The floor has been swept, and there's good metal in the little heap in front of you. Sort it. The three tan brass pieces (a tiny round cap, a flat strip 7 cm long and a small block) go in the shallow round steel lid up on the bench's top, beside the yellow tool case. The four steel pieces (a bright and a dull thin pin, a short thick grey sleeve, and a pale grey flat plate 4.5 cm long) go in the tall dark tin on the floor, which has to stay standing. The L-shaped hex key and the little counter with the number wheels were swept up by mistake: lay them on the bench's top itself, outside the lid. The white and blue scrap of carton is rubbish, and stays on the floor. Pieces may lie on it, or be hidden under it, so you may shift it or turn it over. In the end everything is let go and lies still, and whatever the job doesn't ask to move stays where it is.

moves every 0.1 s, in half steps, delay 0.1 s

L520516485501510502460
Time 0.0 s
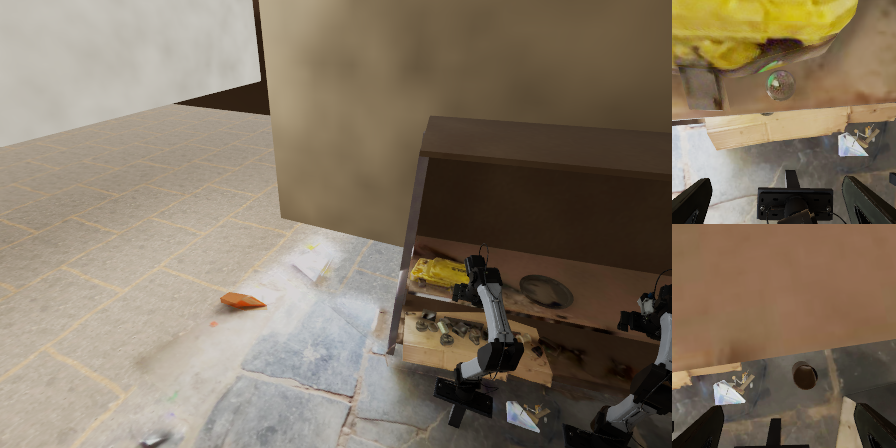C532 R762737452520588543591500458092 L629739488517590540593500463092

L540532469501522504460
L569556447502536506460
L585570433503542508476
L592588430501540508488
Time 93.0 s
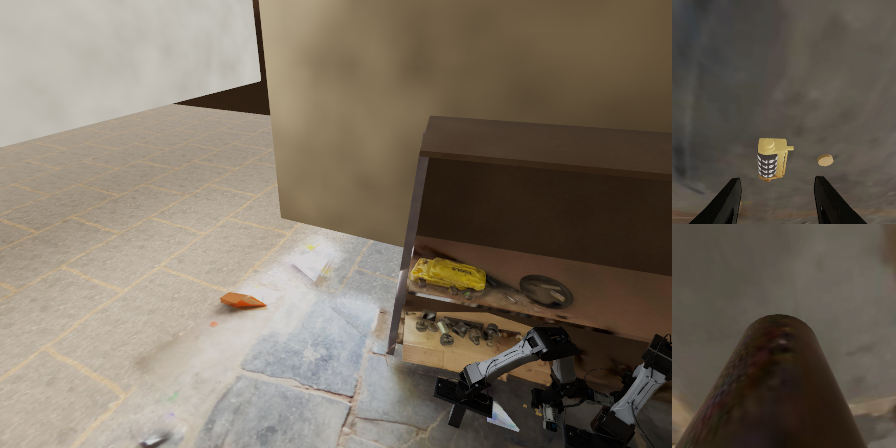C532 R772841431502600499554500584003 L712850448502598517403497526052

R480504492502504506498 L506494498
R483502493502504506498 L506494498
R485500494502504506498 L506494498
R485500494502504506498 L506494498
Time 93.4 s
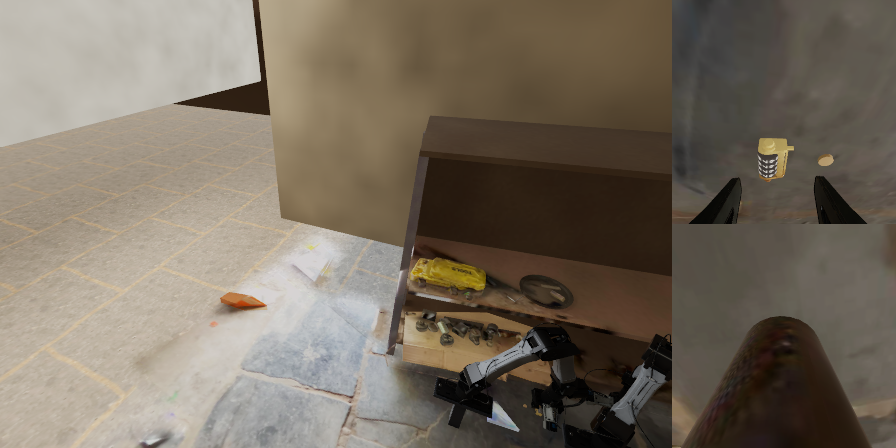C532 R771842431501600499554500584003 L712850448502598517403497526052

R485500494502504506498 L506494498
R485500494501504504498 L504494499
R485500494499504504498 L504494499
R485500494499504504498 L504494499
R485500494 L504494499
R488500496 L504494499
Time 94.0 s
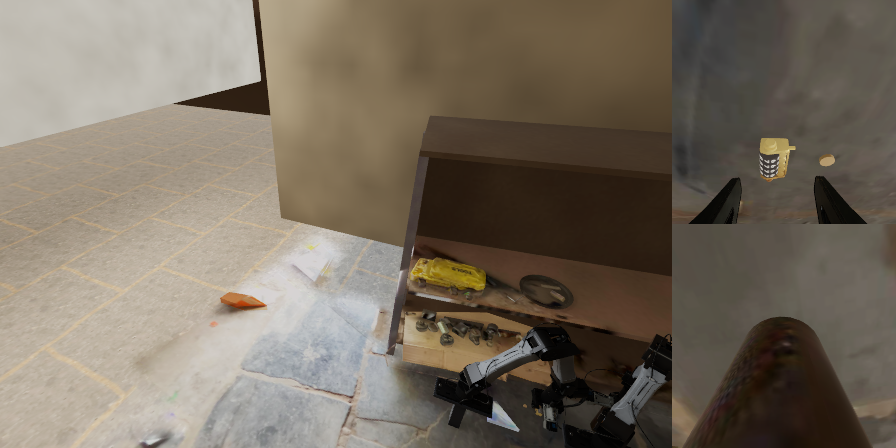C532 R771842431501600499554500584003 L712850448502598517403498526052

R486500496 L504494499
R486500496 L504494499
R488500496 L504494499
R488500496 L504496499
R488500496 L504496499
R486500496501502504514 L504502501
R488500496501502504508 L504506501
R485500494 L504508501
R485500494 L503514501
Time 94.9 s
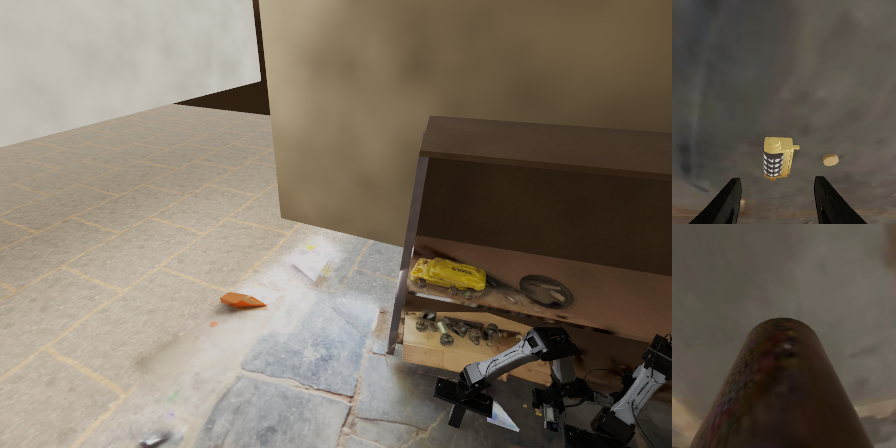C532 R771842431501600499554500584011 L713850448504598517403499526052

R487500494 L501520502
R488500496 L499520503
R488500496 L492526503
R488500496 L491530503
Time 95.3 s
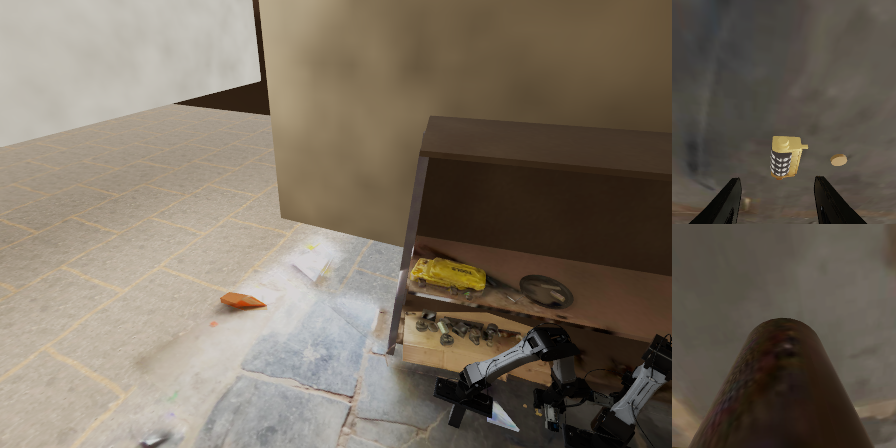C532 R771842431501600499554500584011 L715850448505598517404501526052

R488500496 L492528503
R488500496 L491526503
R490500497 L493524504
R493498498 L493524504
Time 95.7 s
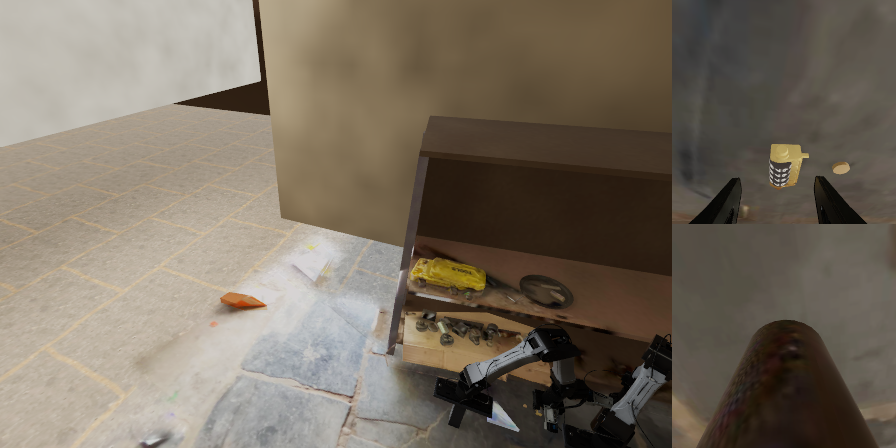C532 R770842430500600499554501584011 L714852448505598517404500527052

L491524505
L491522505
L491520503
L491518503
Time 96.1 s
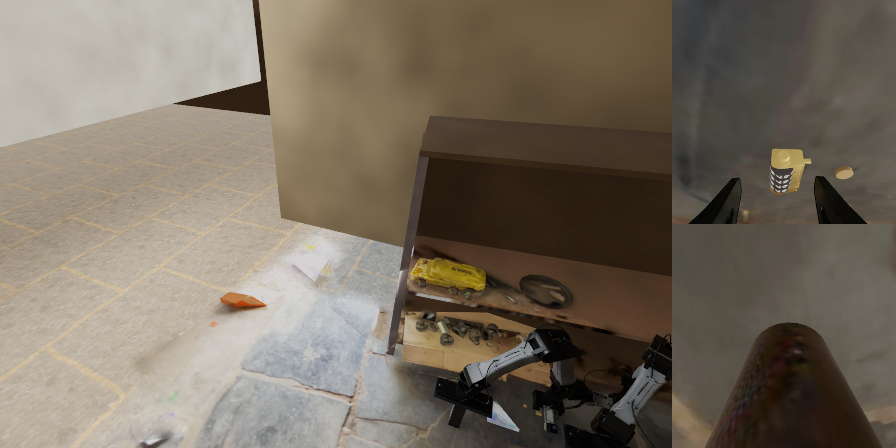C532 R769842430499600499554501584011 L715853448505598517404500527052

L491516503
R503496501 L491516503
R503496503 L491516503
R503496503 L491516503
R503496503 L491516503
R503496503 L491516503
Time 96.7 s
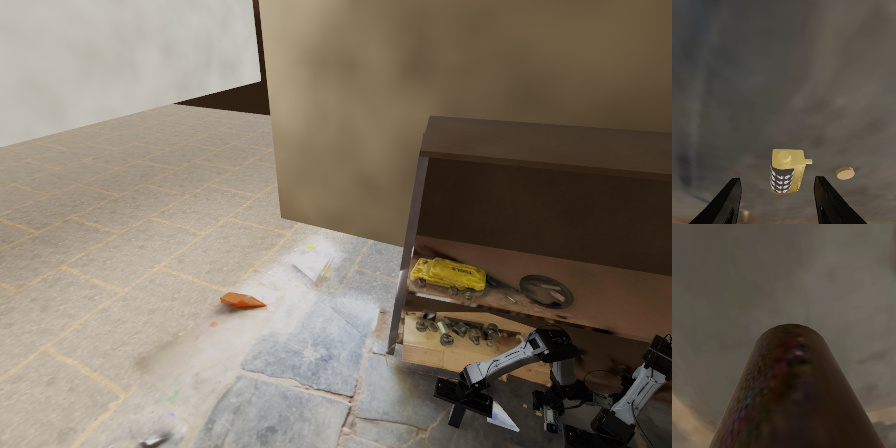C532 R769842430499600499555502583011 L715853448505598517404500527052

R503496503 L491514503
R503496503 L494508502
R503496503 L499504503
R503498503
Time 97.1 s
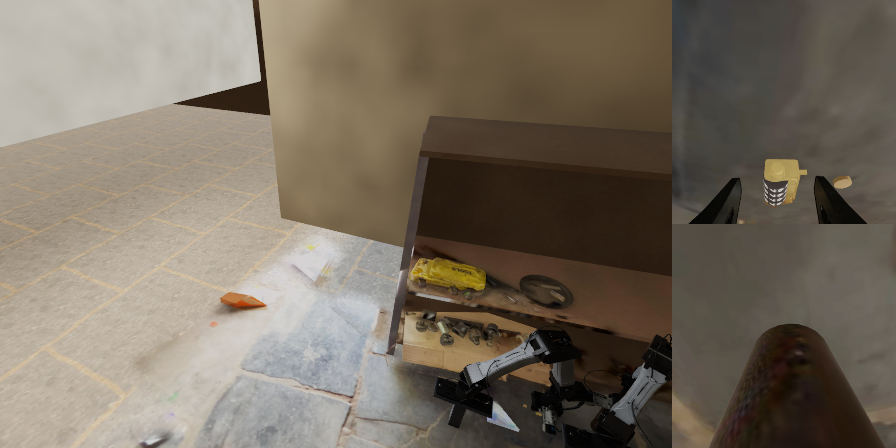C532 R769842430499600499555501583011 L714855448504598517404499527052

R503498503
hold
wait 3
L499500503500500500460
L499500503500500500460
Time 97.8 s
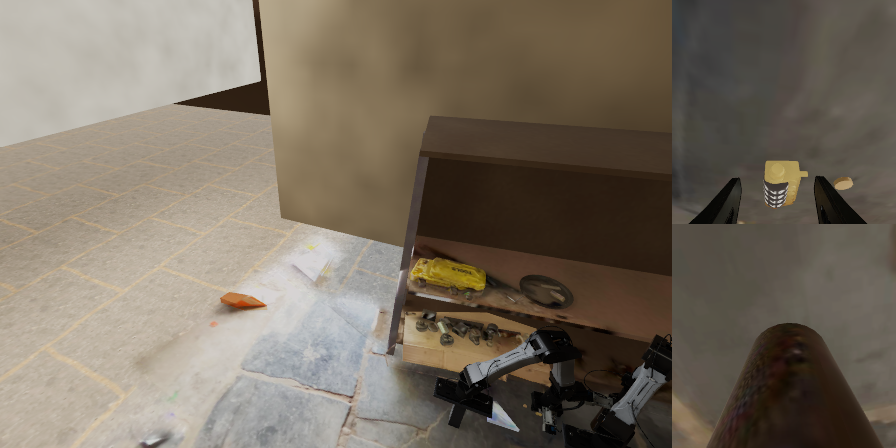C532 R769842430499600499555501583011 L714855448503598517404499527043

L499500503500500500468
L499500503500500500481
L499500503500500500481
L499500503500500500481
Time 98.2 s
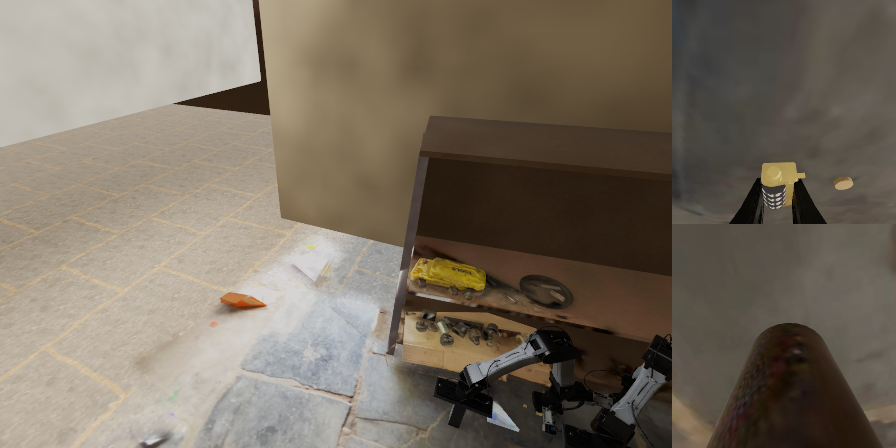C532 R769842430499600499555501583011 L714855448503598517404499527020

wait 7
L497482499
L497462499
L500428500
L504392501
L506352506497490492490
L499334511494482494490
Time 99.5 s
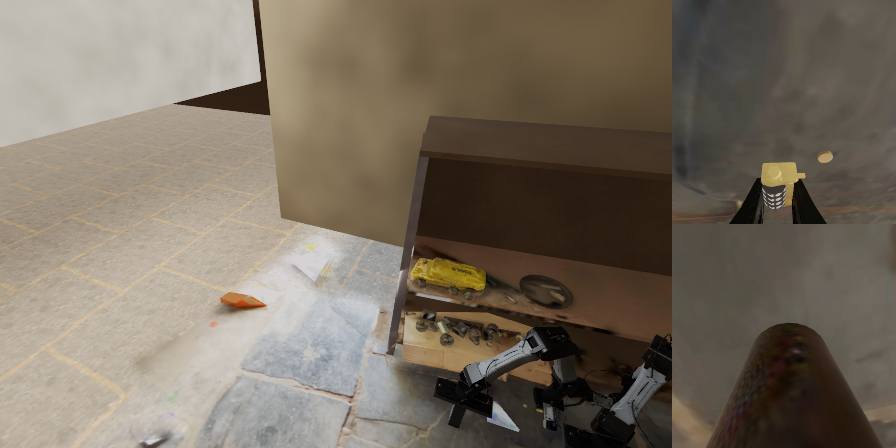C532 R769842430499600499555501583011 L712847448500599517404495527020

L489328517492472494490
L491326518493466492490
R502468499 L494324519497462484490
R502436499 L492322520500462481490
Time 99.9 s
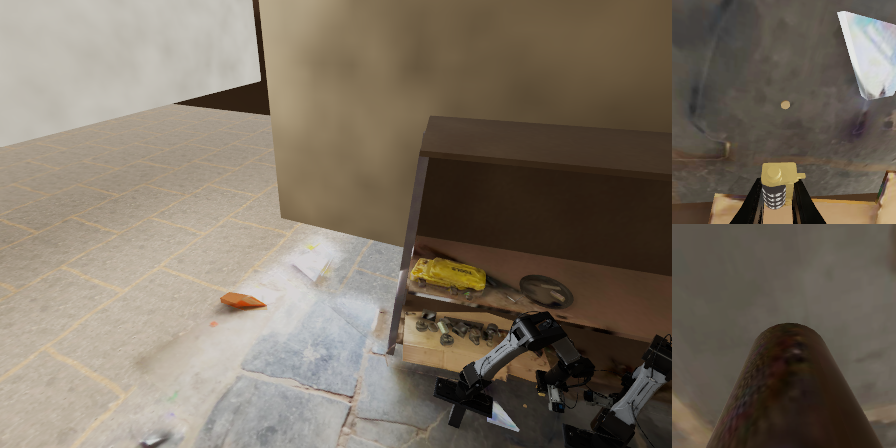C532 R769841430499600499555501583011 L707821451494599513402492516020

R495396510503494497500 L482324521504462480490
R487378519504486494500 L478324522509464478490
R443430536505462490500 L472326524514464474490
R402490554504438486500 L470326529520466472490
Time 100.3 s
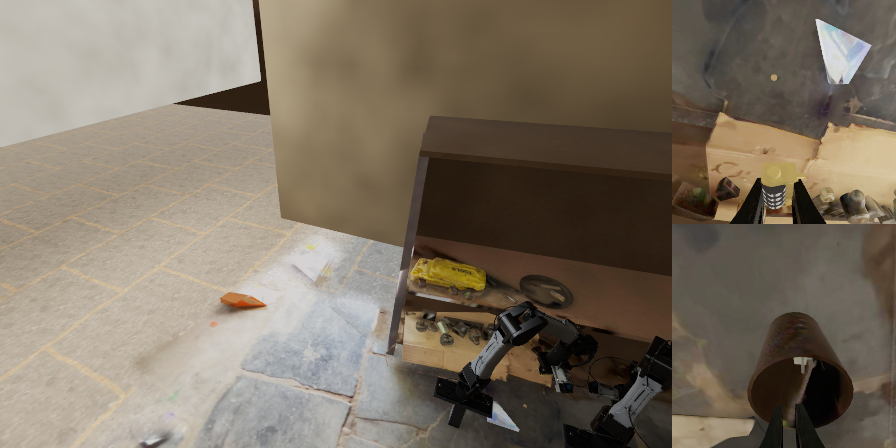C532 R766824431500600500552500585011 L702795454496599513400496499020

R360540541495424491500 L463328540524464473490
R348556518487422492500 L459330548526462472490
R359552514490424489500 L457332559530460469490
R369548513491426486500 L454334569531458466490
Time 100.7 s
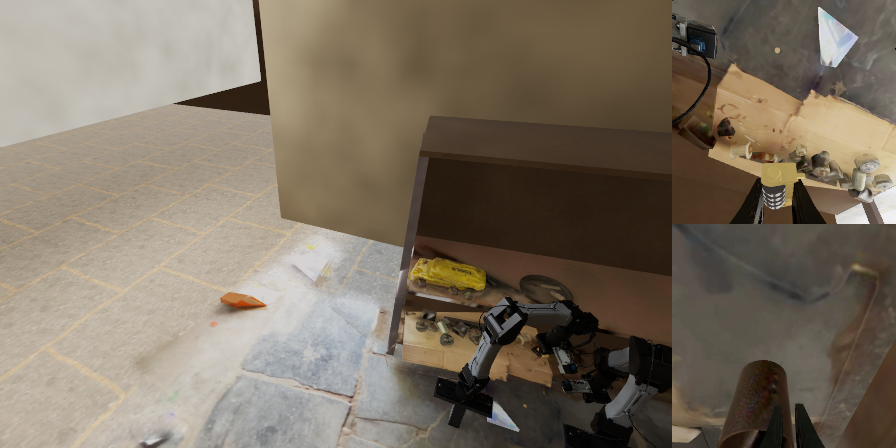C532 R745826443505600507509493599011 L695769458503598521402507483020

R372552503490428482500 L452344588530454464490
R376558496489428480500 L451354603530450464490
R378556491490428476500 L453376624527448468490
R380550490492430471500 L455394636524450471490
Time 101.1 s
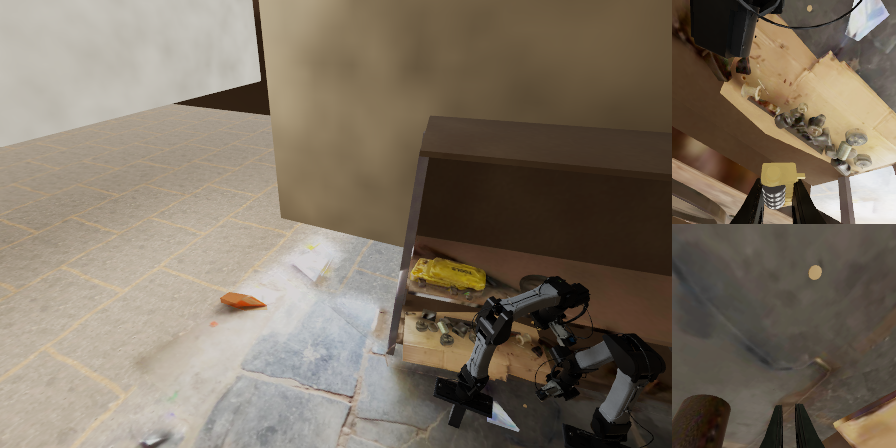C532 R720832450507599512463491592010 L689747473513593535411527463020

R398562505498438469500 L462418648521454476490
R414576525507446470500 L471442651517458482490
R466586518502468476500 L486466657512464485490
R508586506497484480500 L492478657511466483490
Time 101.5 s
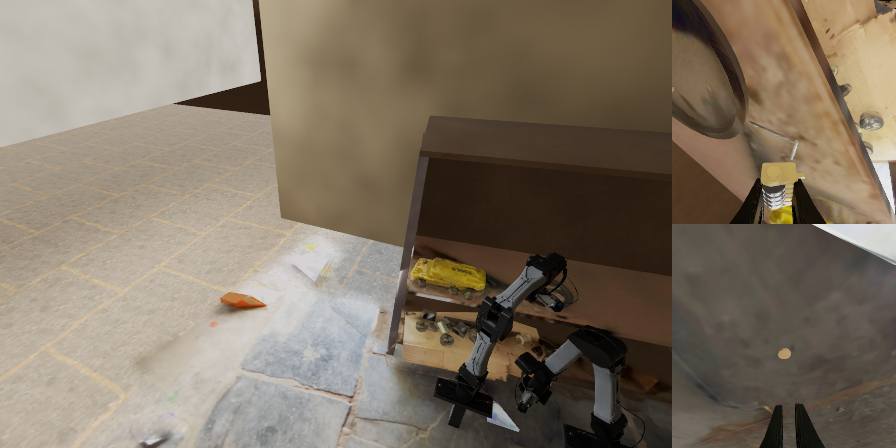C532 R699842453512598518432495573010 L684734499515587547430543443020

R527558497497494484500 L496496637509472484490
R527534493495496487500 L496510613506478485490
R523516492496496489500 L498526568503488490490
R521514493497498491500 L500534538504494492490
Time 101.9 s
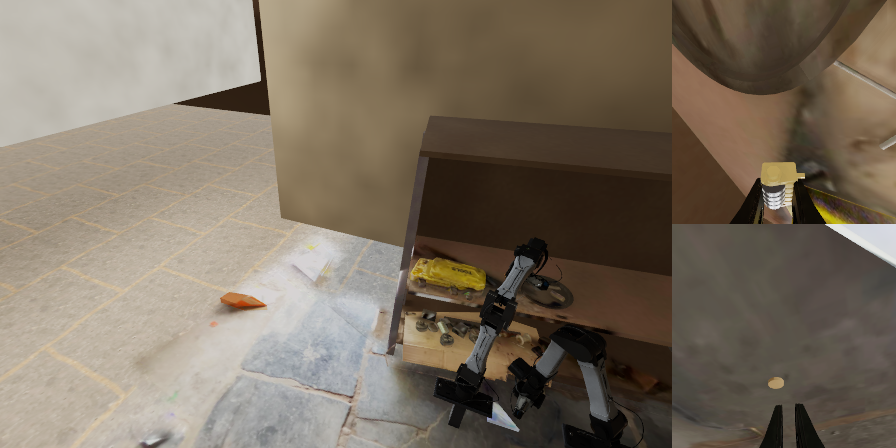C532 R698849454514597518428497570010 L683736523512583554445551434020

R520514491497498491500 L500538506
R520514491497498491500 L492530490
R520514491497498491500 L489500485
R520514491497498491500 L487480486505498496490
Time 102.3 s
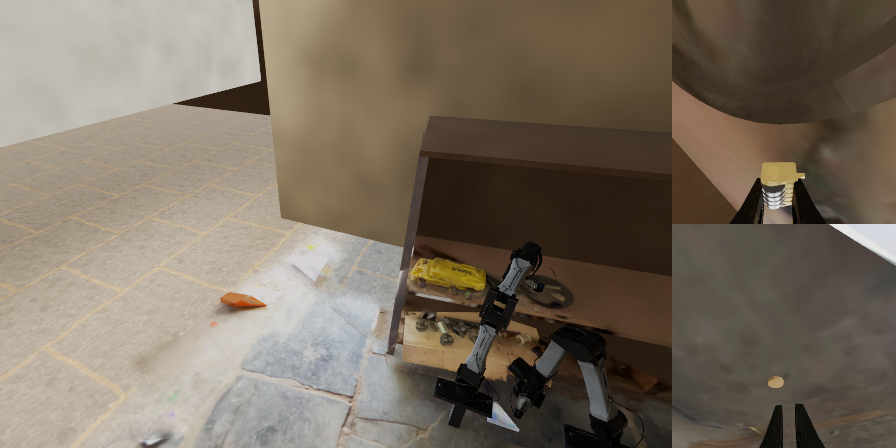C532 R699849454514597518428497570010 L684745528512584553446550432020

R520514491497498491500 L489474487505498496490
R520514491497498491500 L490478489505498496490
R518512492497498492500 L490478489505498496490
R513508494498498494500 L490478489505498496490
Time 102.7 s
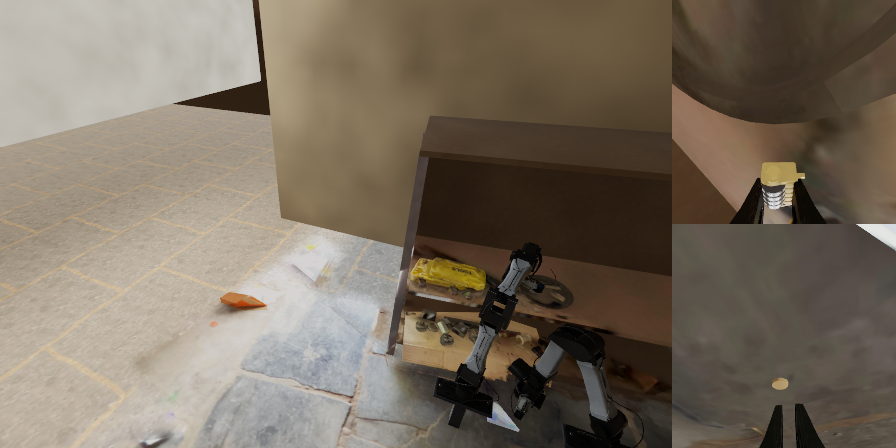C532 R700850454516597518428499569010 L684745527512584553446550433020

R506504494 L490478489505498496490
R506504492 L490478489
R504504492 L490478489
R504504492 L490478489505498496490
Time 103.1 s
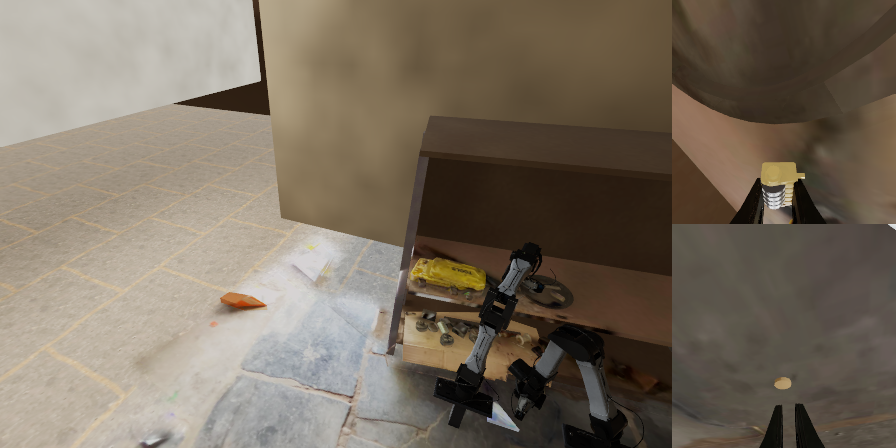C532 R700851454517597518427500569010 L684745527512584553446550433020

R504504492 L492480490
R504504492 L496488495
R504504492
R504504492
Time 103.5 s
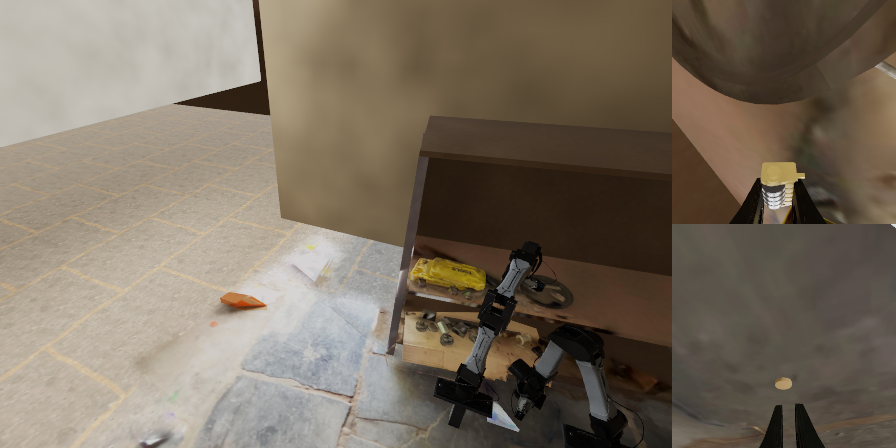C532 R701851454517597518427500569010 L683742526514582555447553434020

R502502495 L500504500
R502502495 L500504500
R502502495 L500504500
R502502495 L500504500
R501502496 L500504500
R501500496 L500504500
R501500497 L500504500
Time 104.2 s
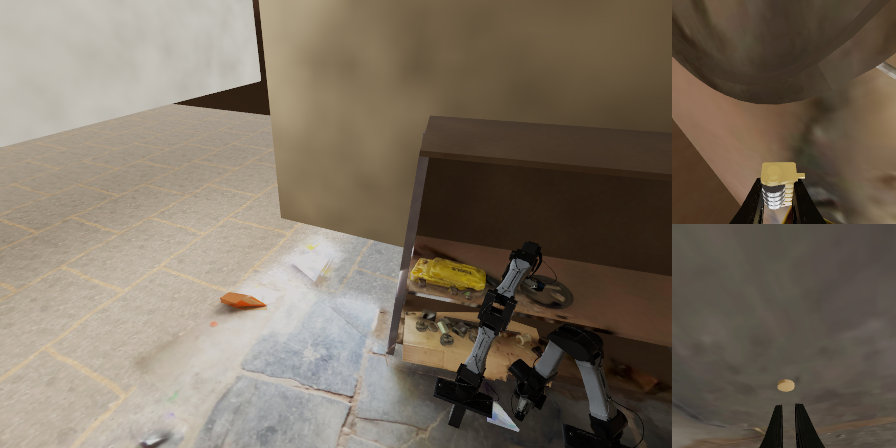C532 R701851454518597518427501569010 L683742526514582555447553434020

L502504499
L502504499
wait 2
R504506499500500500521 L502504499498502501514
R504512499500500500521 L500504500498502501514
R506514498497500499511 L500504500498502501512
